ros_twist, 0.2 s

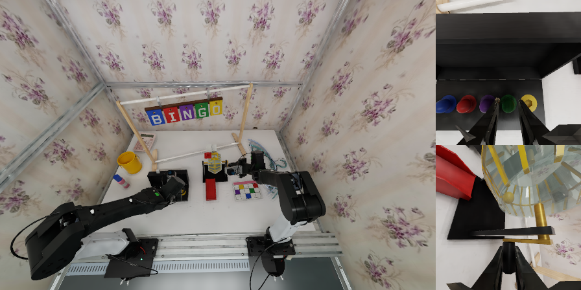R 382 -148 81, 49 72 -50, 68 4 73, 18. L 251 162 47, 56 5 -83, 5 -100 -2, 32. Camera -56 -60 791, 64 -2 -77, -2 -100 1

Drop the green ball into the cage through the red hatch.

right_twist: {linear: {x: 0.000, y: 0.000, z: 0.000}, angular: {x: 0.00, y: 0.00, z: 0.00}}
right_gripper: {position: 0.013}
left_twist: {linear: {x: 0.001, y: 0.000, z: -0.022}, angular: {x: 0.00, y: 0.00, z: 0.00}}
left_gripper: {position: 0.031}
